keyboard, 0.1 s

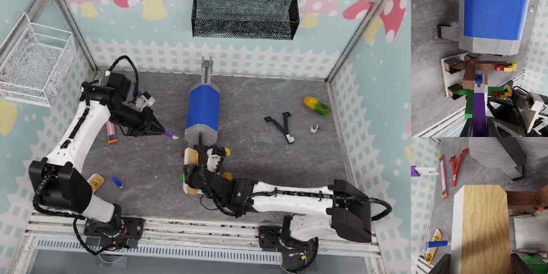R -31 788 319, -51 57 65, 75 67 0, 56. L -139 714 425, 70 71 0, 71 -70 0, 12. Camera 944, 1 87 49, 100 -1 0

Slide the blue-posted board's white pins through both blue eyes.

R> r1 w2 x41 L> x12
